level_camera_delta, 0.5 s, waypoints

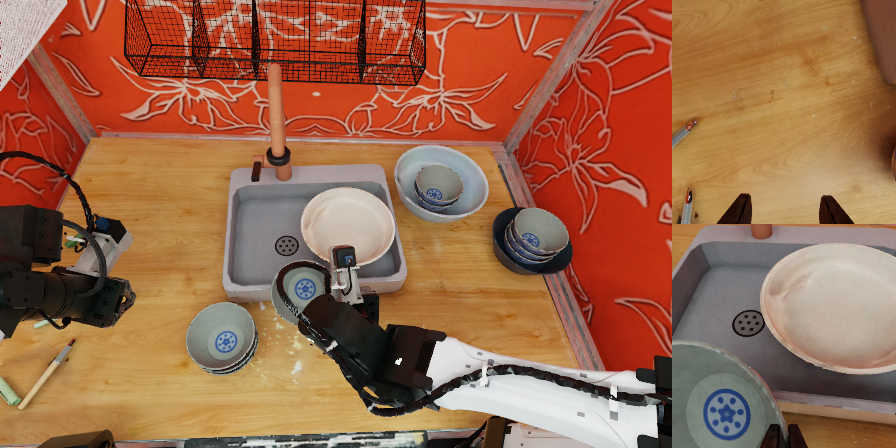R 34 577 259, -20 54 81, 98 4 21, 5. L -314 571 228, 9 92 38, 98 0 -21, 38. Camera 717, 5 83 56, 100 -7 0

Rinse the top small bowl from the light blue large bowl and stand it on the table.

R525553453452516508495 L500500500500500500501
